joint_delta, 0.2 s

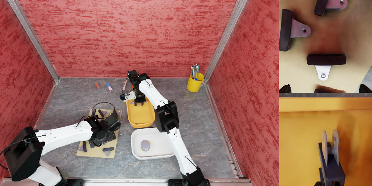R joints 28 152 148 -76 4 -71, 484 -63 62, 19 0 -98, 97 15 19, 12. L joints -48 90 55 -49 -16 -71, 222 133 69, 28 13 -95, 40 -92 -1, 79. Camera -128 -62 888, 63 0 -77, 0 -100 0

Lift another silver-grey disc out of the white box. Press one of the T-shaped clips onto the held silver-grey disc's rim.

R500513523492503500499 L500500500500500500501
